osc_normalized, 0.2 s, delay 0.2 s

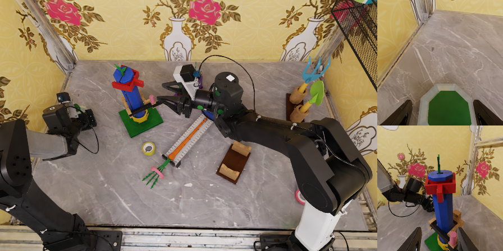R 388 80 243, 23 97 0, 97 -23 -1, 43. L 438 437 42, 81 25 -53, 28 -96 -2, 77. Camera 10 -9 726, 49 3 -87, 2 -100 -2

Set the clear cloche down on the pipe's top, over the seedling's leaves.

[0.000, 0.000, 0.000, 0.000, 0.000, 0.000, 0.02, 0.001, 0.002, 0.000, 0.010, 0.001, -0.004, -0.73]
